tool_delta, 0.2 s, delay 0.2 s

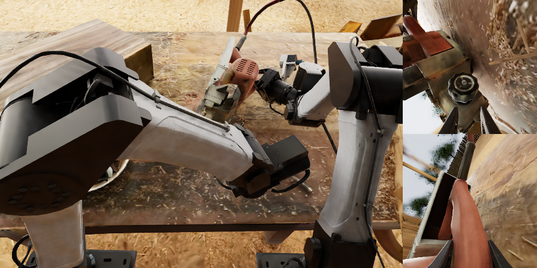R 173 463 613, -64 14 76, 47 85 24, 43. L 67 455 340, -15 53 83, -29 78 -55, 28. Camera 542, 2 77 63, 100 -2 0

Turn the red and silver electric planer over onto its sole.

R502507500498501501457 L501499506506492509558
